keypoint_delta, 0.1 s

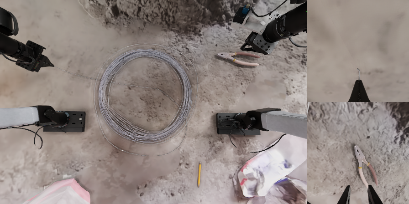R 327 408 240, -3 98 19, 53 -14 83, 29. L -468 494 207, 0 100 1, 42 0 91, 1. Camera 559, -2 100 8, 100 2 0

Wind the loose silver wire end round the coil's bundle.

R500500500497501496502499504 L475496504503500494504500504
